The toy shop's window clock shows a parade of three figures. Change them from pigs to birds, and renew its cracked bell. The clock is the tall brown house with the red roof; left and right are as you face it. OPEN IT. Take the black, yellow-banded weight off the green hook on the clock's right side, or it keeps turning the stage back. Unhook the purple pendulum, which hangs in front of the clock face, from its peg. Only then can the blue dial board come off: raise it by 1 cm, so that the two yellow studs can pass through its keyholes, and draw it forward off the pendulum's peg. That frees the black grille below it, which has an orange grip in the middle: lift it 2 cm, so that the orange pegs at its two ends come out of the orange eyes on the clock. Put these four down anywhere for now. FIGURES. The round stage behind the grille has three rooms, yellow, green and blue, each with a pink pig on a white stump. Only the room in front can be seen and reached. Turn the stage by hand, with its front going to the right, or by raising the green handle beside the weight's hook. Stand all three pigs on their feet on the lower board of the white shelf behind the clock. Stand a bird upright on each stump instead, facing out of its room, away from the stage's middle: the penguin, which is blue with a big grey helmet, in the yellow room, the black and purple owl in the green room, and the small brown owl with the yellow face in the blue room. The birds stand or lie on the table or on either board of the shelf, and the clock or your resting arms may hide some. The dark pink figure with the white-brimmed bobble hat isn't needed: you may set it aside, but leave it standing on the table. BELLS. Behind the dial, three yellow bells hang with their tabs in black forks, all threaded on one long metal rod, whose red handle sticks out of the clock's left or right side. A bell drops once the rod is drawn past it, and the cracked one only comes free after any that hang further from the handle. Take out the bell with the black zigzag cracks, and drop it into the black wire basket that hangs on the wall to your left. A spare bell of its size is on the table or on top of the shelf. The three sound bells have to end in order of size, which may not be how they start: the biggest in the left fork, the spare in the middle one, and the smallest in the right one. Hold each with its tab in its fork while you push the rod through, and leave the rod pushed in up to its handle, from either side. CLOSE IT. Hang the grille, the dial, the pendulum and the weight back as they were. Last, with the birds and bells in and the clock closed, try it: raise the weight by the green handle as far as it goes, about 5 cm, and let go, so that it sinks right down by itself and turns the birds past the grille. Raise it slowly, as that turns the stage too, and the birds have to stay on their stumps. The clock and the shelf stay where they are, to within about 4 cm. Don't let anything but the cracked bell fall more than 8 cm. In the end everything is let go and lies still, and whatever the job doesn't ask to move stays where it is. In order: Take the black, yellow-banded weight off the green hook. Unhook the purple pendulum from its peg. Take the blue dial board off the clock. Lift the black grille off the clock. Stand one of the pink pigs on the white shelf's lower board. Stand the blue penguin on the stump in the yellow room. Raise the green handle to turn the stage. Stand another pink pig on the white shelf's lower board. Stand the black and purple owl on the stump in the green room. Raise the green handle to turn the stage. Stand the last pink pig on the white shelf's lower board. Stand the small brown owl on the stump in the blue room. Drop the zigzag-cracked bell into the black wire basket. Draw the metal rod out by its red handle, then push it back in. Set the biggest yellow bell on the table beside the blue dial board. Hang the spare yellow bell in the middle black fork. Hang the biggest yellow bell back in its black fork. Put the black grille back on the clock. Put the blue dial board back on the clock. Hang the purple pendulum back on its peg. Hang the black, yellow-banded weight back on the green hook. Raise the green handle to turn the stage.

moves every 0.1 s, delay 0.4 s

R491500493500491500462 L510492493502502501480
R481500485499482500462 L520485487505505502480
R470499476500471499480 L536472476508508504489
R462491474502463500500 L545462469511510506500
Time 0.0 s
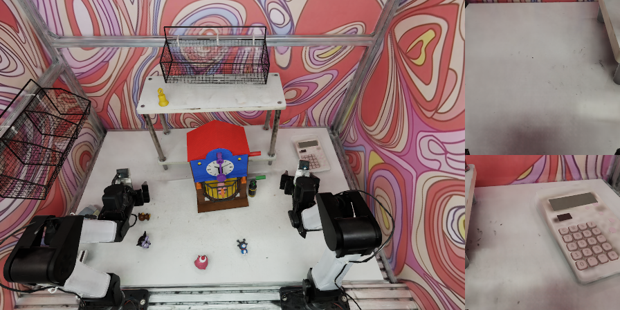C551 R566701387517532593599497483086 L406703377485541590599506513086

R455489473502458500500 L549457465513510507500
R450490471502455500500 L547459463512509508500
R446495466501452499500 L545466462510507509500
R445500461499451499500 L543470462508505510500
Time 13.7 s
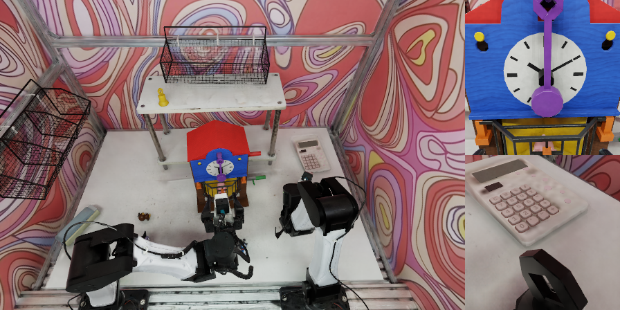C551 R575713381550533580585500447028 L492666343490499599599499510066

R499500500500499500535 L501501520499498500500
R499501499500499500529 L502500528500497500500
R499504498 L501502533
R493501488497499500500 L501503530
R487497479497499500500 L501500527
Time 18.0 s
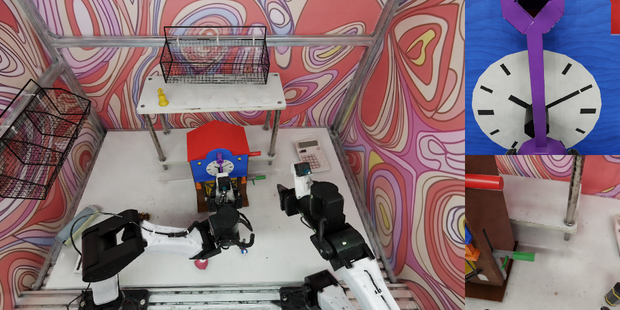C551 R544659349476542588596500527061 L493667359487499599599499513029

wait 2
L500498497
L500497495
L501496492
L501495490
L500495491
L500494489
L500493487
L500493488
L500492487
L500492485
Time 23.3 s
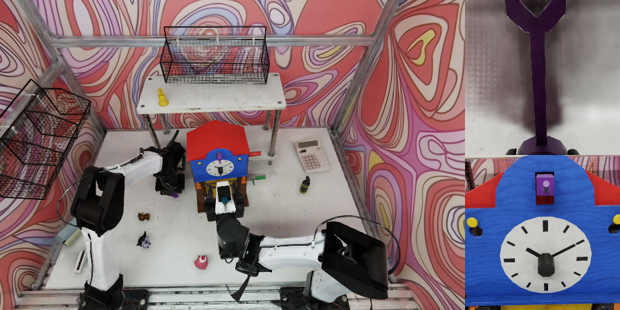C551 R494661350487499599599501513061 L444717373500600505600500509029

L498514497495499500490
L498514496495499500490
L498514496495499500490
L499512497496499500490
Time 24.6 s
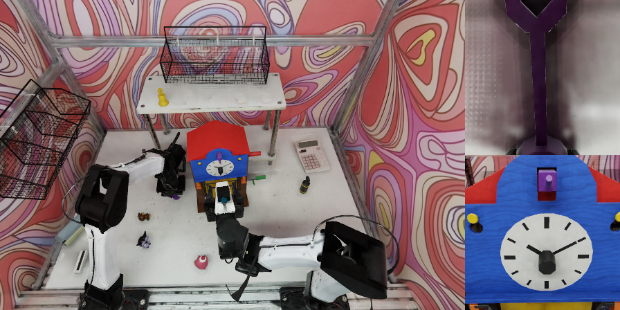C551 R493662351487500599599500513061 L444721373500600502600500509029

R493495518501497502500 L500484500
R495496510501497502500 L500472500
R496495503501498502500 L499460500502500500500
R498495502 L497452497504500500500
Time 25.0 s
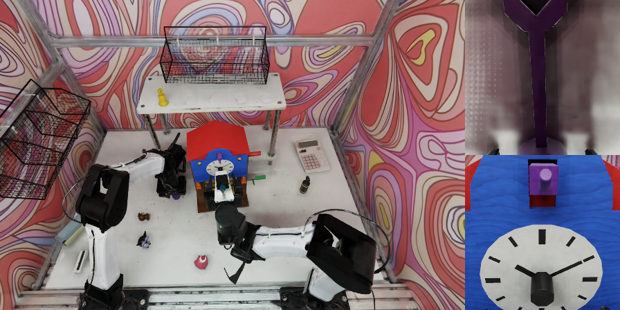C551 R493663360488500599599499512061 L444721373500600502600500509050

R499495502 L492444489513503499500
R499495502 L487437485522505498500
R499495502 L482436480531508497500
R500496502 L480439483536509498500
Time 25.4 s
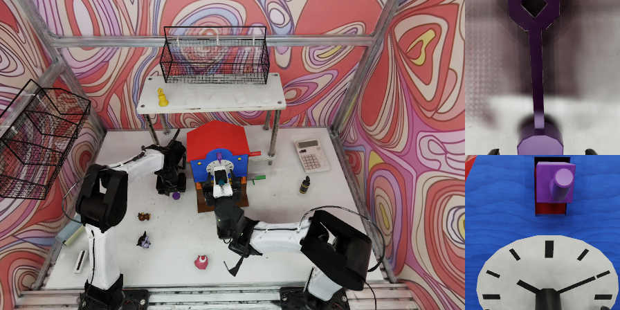C551 R492663363487501599599499513061 L444717373500600501600500509050

R501498501 L479443488540509499500
L479444492542509499500
L479442492544509499500
L479439492545510498500
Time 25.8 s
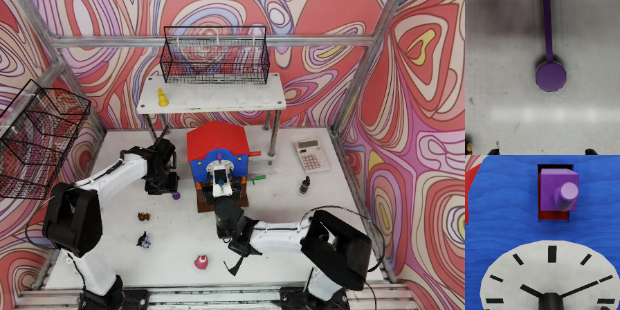C551 R491662363486500599599499514061 L441700364504598517600495503050

R500500500500500500460 L479435490547510498500
R500500500500500500460 L479432488548511498500
R500500500500500500460 L485438488543511499500
R500500500500500500477 L490444490538512499500
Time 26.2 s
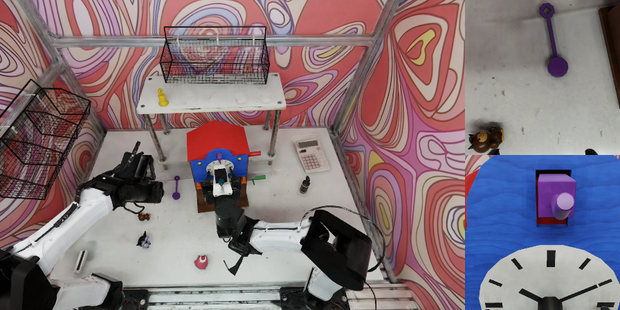C551 R492662364486500599599500514061 L434685356511586551599492492050

R498500500500499500487 L499461497526510500500
R499500500500499500487 L504477502516508501500
R499500500500499500487 L508486504510507501500
L506488503508505500500
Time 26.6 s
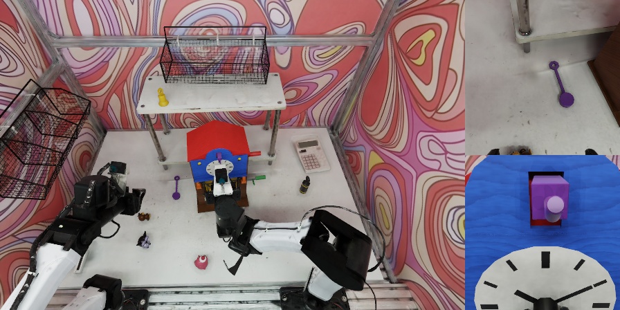C551 R492662364487500599599500513014 L425668349516557581598496483050

L505489503508503500500
L504489503508502499500
L503489503507501499500
L502490502506501499500
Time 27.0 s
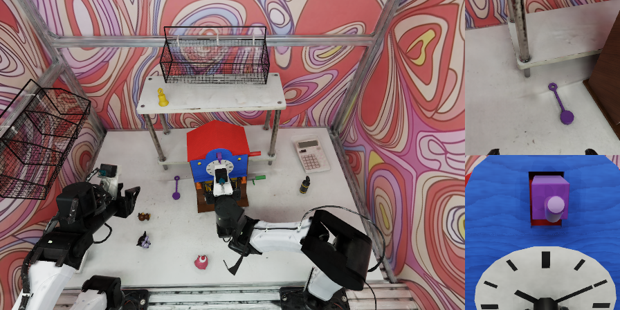C551 R492662364487500599599500513014 L424663348521547586597498477050

L501492502504501500500
L500497501
hold
hold
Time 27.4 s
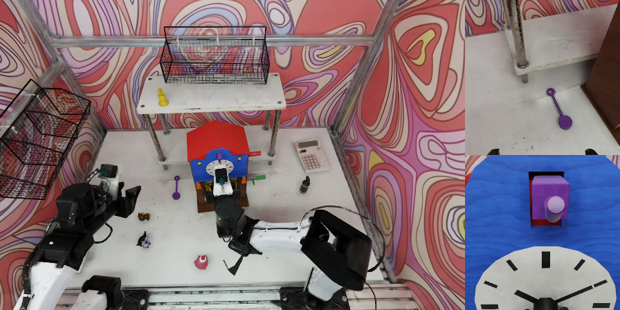C551 R492662364487500599599500513014 L424661349522543587597499476050

hold
hold
hold
hold
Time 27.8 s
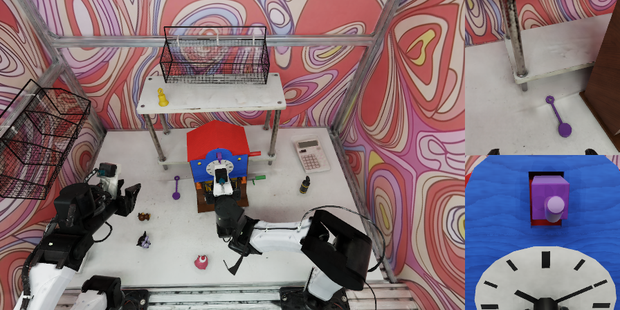C551 R492662364487500599599500513014 L425660350523540589597500474050

hold
R499498499
R500496498
R500493498
R500491498
R500490498
R500491498
R500491498
R500491498
R499491498
R500491498
R500491498
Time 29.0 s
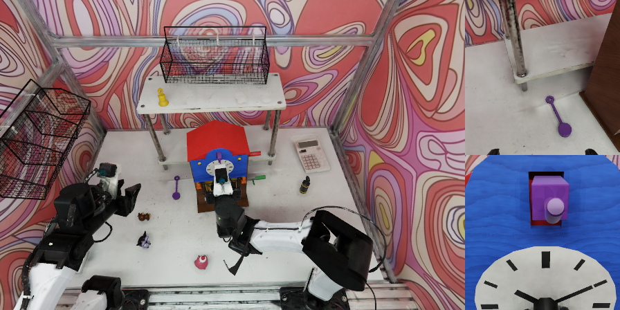C551 R492662364487500599599500513014 L425660350523540588597500474050

R500492499
R500493500
R501497500
hold
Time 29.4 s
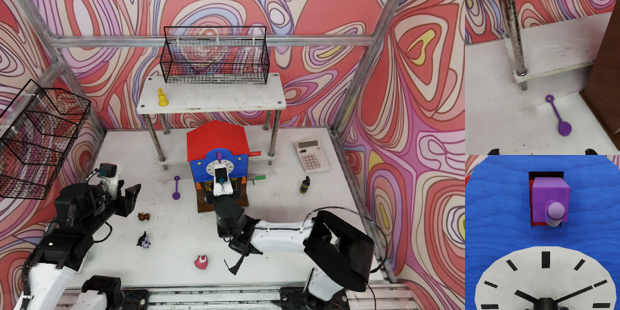C551 R492661364487501599599499513014 L425660349523541588597500474050

hold
hold
hold
hold
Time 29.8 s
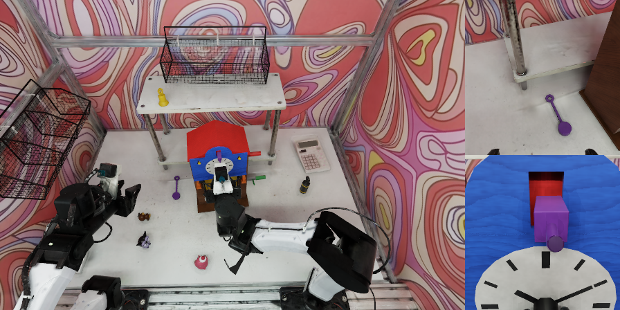C551 R492660364486500599599500514015 L425660349523541588597500474050

R502499499
R502499499
R502499499
R502500499
R501501498
R501502498
R501502498
R501502497
R501502497
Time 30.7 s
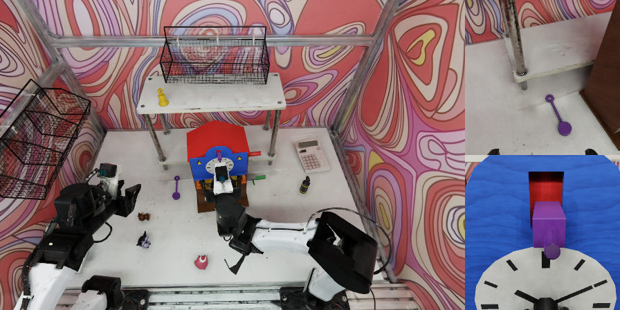C551 R492659364486499599599500514015 L425660349523541588597500474050

R501502496500499500490
R500501496
R500501496
R500501496500499500490
R501502494499499500490
R501502493
R501503495498500499490
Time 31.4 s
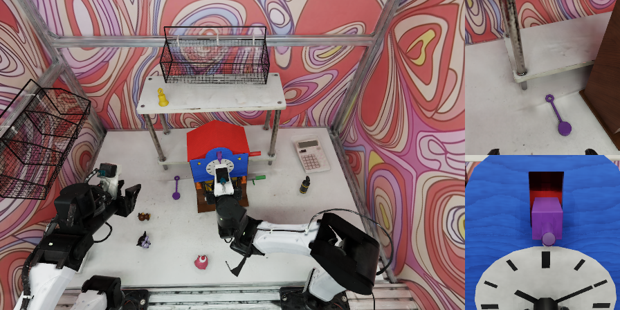C551 R492659362485499599599500515015 L425660349523541588597500474050

R501504494
R501504493498499499490
R501505493
R501505493499498499490
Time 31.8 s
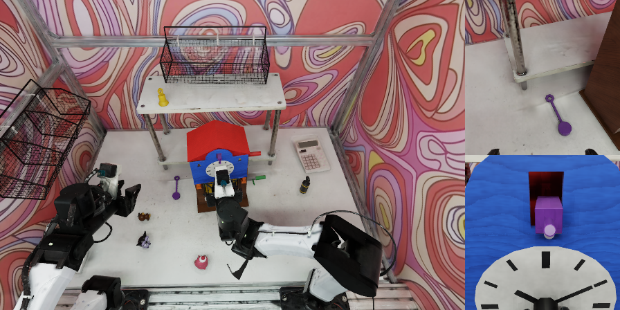C551 R492659360484499599599500516015 L425660349523541588597500474050

R501506493
R501506494499498499490
R501504497
R501503499
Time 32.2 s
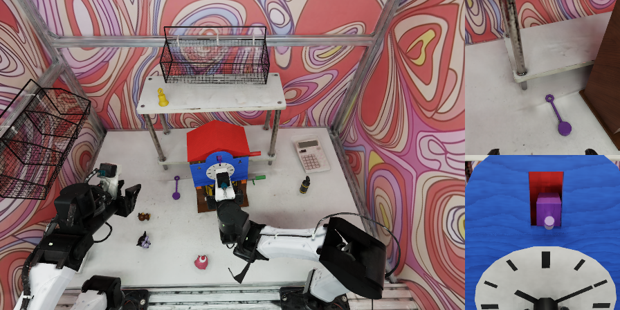C551 R493659358483500599599500517015 L425660349523541588597500474050

R499504500
R499505501
R499505501
R499506501
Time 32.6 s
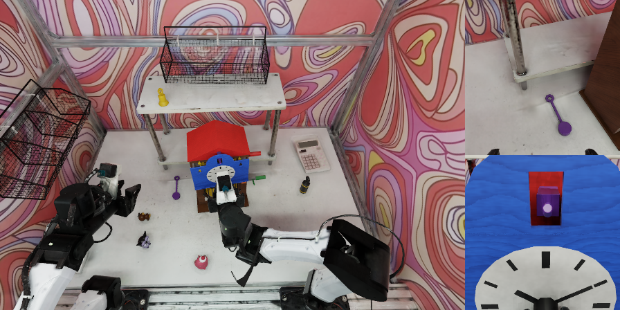C551 R493659356482500598598500518015 L425660349523541588597500474050

R499505501
R499505501
R499504501
R499504501
R499504501
R500504501
R499504501
R499503500
R499502500
hold
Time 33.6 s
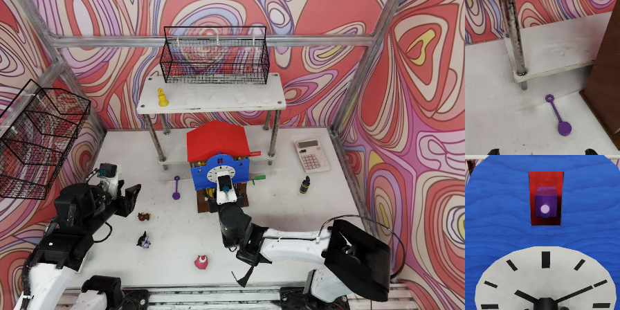C551 R493659356482500598598500518015 L425660349523541588597500474050

hold
hold
R501500490500497501490 L511503499502498499500
R503500479500494501490 L522506497504497499500
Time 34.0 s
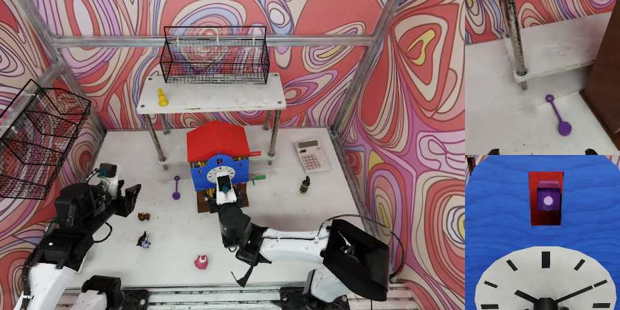C551 R493660356482501598598499518015 L425660349523541588597500474050

R508498477498493502490 L531508496506494498500
R512489480496493505490 L529503498509490497500
R517489492491495504490 L525499502512484496500
R519491501488496503490 L524498504513481495500
R521494508484496501490 L529501504514480494500
R522492511482496501490 L532501504516478493500
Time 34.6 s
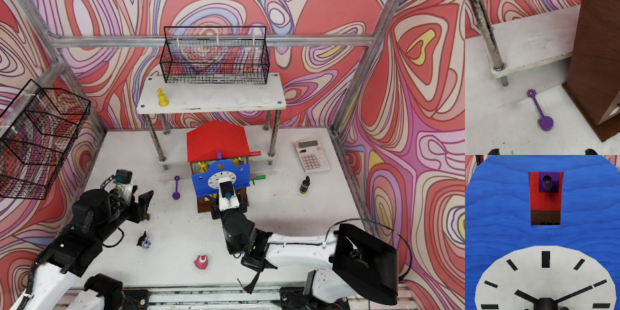C551 R495661352477502597597500523015 L436666347529542586595501468050

R523490511479495502490 L537500503518478491500
R525491509477494502490 L540497502519478489500
R534492511474496503490 L540494501520478487500
R543492514472499503490 L541492500520479486500
